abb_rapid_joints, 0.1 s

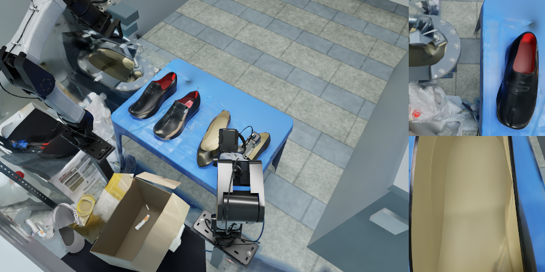R joints 33 80 25 -5 27 37, 271 -224 22, 62 -13 -77, -19 -98 2, 91. L joints 13 76 99 -84 7 10, 274 353 318, 49 -1 -87, 1 -100 2, 92. Camera -226 -368 943, 45 29 -84, 57 -82 2
T_ROB_R: MoveAbsJ [33.4,80.1,24.5,-4.8,26.9,36.9], vmax, fine, tool0;
T_ROB_R: g_MoveTo 91.2;
T_ROB_L: MoveAbsJ [12.6,76.4,98.8,-83.8,6.9,10.5], vmax, fine, tool0;
T_ROB_L: g_MoveTo 92.2;

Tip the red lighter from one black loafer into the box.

T_ROB_R: MoveAbsJ [33.5,77.8,26.4,-8.8,26.5,37.4], vmax, fine, tool0;
T_ROB_R: g_MoveTo 92.2;
